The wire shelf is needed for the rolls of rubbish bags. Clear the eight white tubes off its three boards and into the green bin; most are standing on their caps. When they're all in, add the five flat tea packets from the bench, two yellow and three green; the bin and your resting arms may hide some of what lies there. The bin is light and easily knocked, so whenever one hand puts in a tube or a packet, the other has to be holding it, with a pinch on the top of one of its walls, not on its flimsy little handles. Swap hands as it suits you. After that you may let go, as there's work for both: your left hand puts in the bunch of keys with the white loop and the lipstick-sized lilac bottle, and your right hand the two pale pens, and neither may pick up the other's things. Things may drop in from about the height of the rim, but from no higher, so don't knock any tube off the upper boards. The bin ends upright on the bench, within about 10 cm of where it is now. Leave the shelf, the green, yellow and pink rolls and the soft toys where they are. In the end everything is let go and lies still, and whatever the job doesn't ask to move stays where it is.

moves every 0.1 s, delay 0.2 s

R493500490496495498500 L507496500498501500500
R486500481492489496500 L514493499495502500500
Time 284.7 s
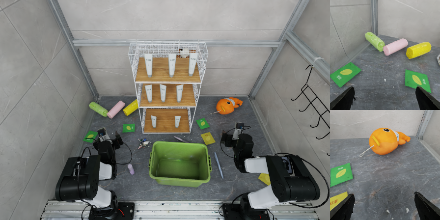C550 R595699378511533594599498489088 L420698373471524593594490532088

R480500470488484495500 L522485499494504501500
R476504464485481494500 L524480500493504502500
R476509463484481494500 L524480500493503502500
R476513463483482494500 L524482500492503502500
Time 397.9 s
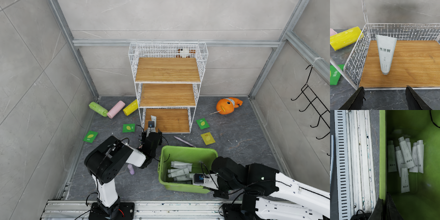C550 R539683299447584512507490599003 L482705384502535594600497499059

L500502499
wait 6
L501504511
L503507523
L505508533
L504507538500502500500
L503505536
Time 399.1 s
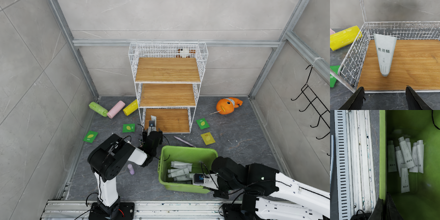C550 R539683299447584512507490599003 L483706386501536593600498499059

L503504533501503499500
L504502522501503499500
L504500516
L503499514501502499500
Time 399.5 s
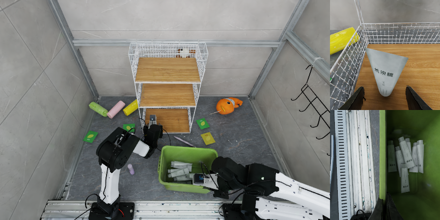C550 R539683299447584512507490599003 L482710399500536593600499500059

L502498511
L501498508
L501499503
L502499503
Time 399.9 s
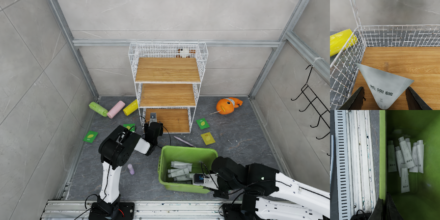C550 R539683299447584512507490599003 L483710403501536593600499500059

L502499503
L502499503
L501499502500501499460
L501499501500500499460
L500499501500500500460
L500499500500500500474
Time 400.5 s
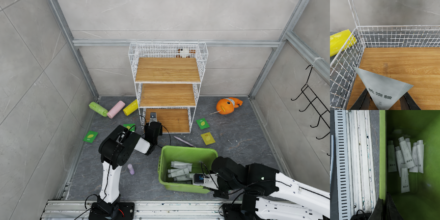C550 R539683299447584512507490599003 L483710403502536593600498498034

L500500500500500500474
L500500500500500500474
L499497498
L499493496499500501490
L499483494500500500490
L500472491
L500473492
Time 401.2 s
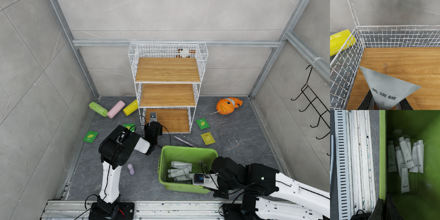C550 R539683299447584512507490599003 L483710403502536593600498498027

L500478494
L499489494
L499497494
L499495495
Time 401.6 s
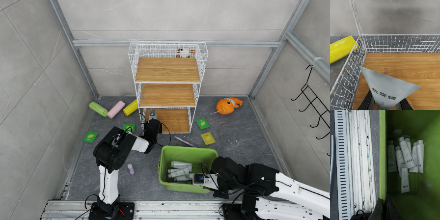C550 R539683299447584512507490599003 L483704403502535594600498498027

L500494495
L500493496
L500493497
L499496498
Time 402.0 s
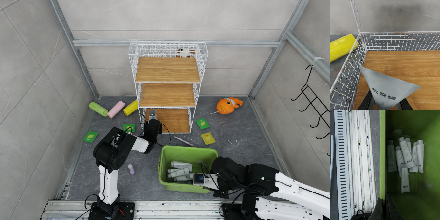C550 R539683299447584512507490599003 L483705402502537593600498498027

L499499498
L499502499
hold
hold
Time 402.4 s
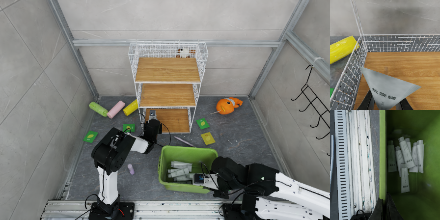C550 R539683299447584512507490599003 L483703401502536593600498498027

hold
L503499491500505502490
L506498481501511504490
L510497470498517507490
L515494468497522509490
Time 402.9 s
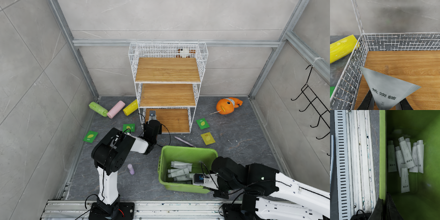C550 R539683299447584512507490599003 L482704399502537593600500498027

L517491467495524510490
L516496464492525511490
L514498460488526513490
L513497457486527513490
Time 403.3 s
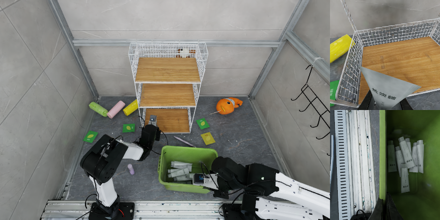C550 R539683299447584512507490599003 L483702390513539591599506484027

L513491457485527514490
L512489456485527514490
L513488457484526514490
L515484460484525514490
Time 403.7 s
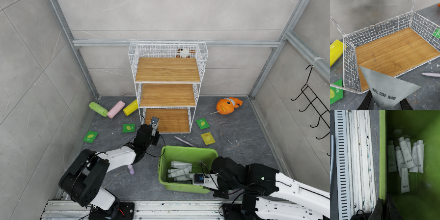C550 R539683299447584512507490599003 L485695379527547584592513463027

L517480460484525513490
L517480458483525514490
L517479457484524514490
L518478457484524514490
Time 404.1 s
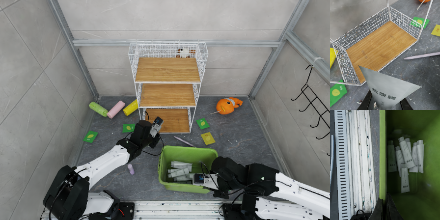C550 R539683299447584512507490599003 L489685368538561569578518440027

L520480457485522513490
L520482457485521512490
L522489458485521512490
L523496459484520512490
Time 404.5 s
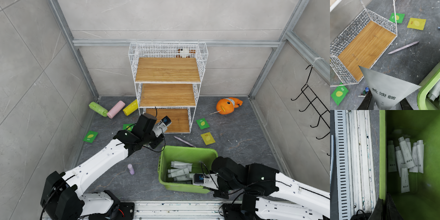C550 R539683299447584512507490599003 L496674357544571555562520424027

L526504459484521512490
L528507459485521511490
L528514461486521509490
L527519464487521508490
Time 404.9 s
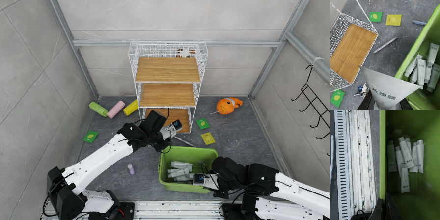C550 R539683299447584512507490599003 L503669347545579541547518413027

L523527467488521507490
L521531470488520506490
L514523479491515504490
L510526481491514504490
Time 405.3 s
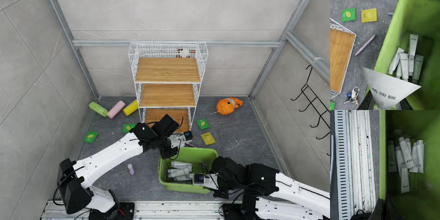C550 R539683299447584512507490599003 L511674336544587522525512404027

L507528482491513504490
L507531481491513504490
L507526484492511503490
L507521487492509502490
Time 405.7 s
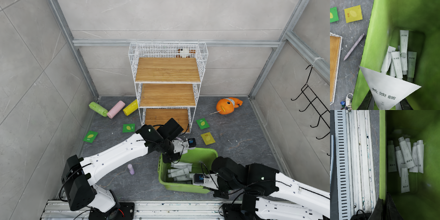C550 R539683299447584512507490599003 L513680331542590513514508401027

L507518489493507502490
L507518490493507502490
L505519489493506502490
L505518490493506502490
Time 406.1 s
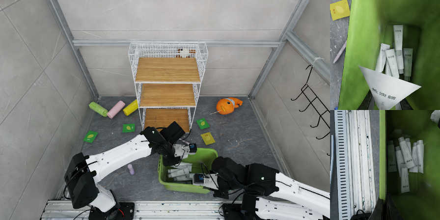C550 R539683299447584512507490599003 L514684329540592508508505400027

L504517490493505502490
L505516490493505502490
L504515491493505502490
L504513492494505501490
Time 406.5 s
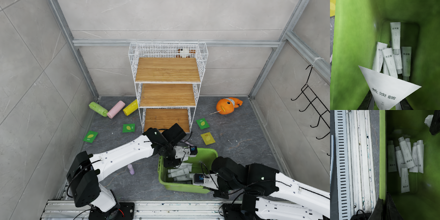C550 R539683299447584512507490599003 L514688328538592505506503400027

L503511492494504501490
L503509493495504501529
L503508493495503501529
L503509493495503501524
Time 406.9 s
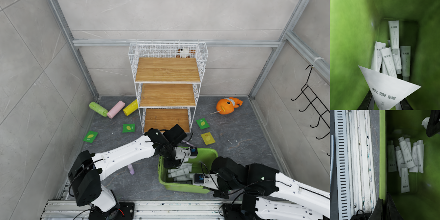C550 R539683299447584512507490599003 L514689327537593503505502400029

L503508493495503500500
L503507494495503500500
L502505495496502500500
L500503497
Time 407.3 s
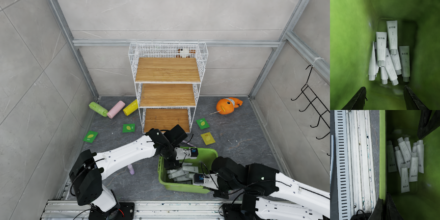C550 R539683299447584512507490599003 L515690327537593502503500400054

hold
hold
hold
hold
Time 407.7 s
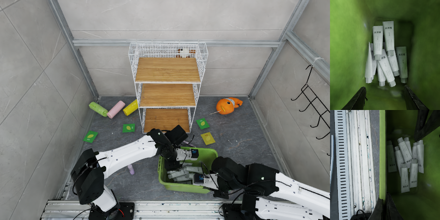C550 R539683299447584512507490599003 L515691325537593498501497400054

L489491499
L480481498500501499500
L470469499500501496500
L465458502501502493500
L464458506502502492500
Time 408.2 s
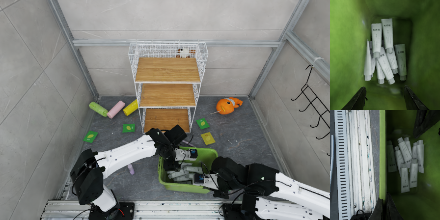C550 R539683299447584512507490599003 L513690325536593497501496400054

L467463508502503492500
L469472513503503492506
L469477517504504492506
L468484519504503493510
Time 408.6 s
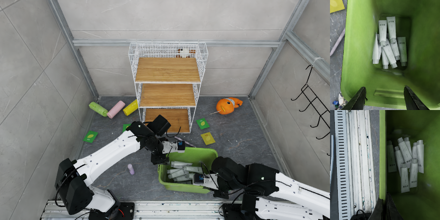C550 R539683299447584512507490599003 L503681328542591498502497400054

L468489521504503494507
L469494521504504494510
L469498521504504495507
L470503520504504496510
